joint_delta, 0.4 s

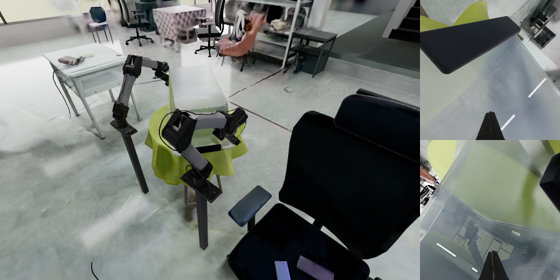R joints -7 63 41 -41 -48 85, 248 -249 145, 38 70 -60, -87 5 -50, 0. L joints 18 133 108 -50 67 -55, 504 348 118, 36 -85 -39, 71 -2 70, 0. Camera -433 -795 820, 57 50 -65, 66 -75 0

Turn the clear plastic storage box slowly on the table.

R503565539627525506500 L517404405387500522500
